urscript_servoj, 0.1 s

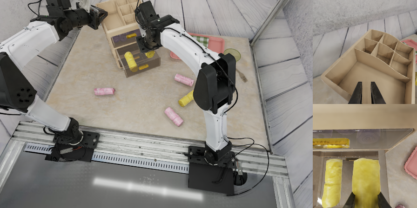R joints 41 121 115 -48 6 7, 425 42 189, 50 31 -81, 53 -85 0, 27. L joints 0 92 76 -7 26 12, 486 230 291, 83 -44 -35, -48 -88 -2, 13. Camera -102 -77 708, 42 6 -91, 14 -99 0
servoj([0.7194, 2.1161, 2.0105, -0.8408, 0.0983, 0.1237]) # right
rq_move(179) # right
servoj([0.0023, 1.6096, 1.3271, -0.1300, 0.4521, 0.2115]) # left
rq_move(220) # left

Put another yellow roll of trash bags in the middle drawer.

servoj([0.7078, 2.1532, 1.8918, -0.6777, 0.0926, 0.1140]) # right
rq_move(196) # right
servoj([0.0009, 1.6222, 1.3051, -0.1459, 0.4349, 0.2027]) # left
rq_move(222) # left
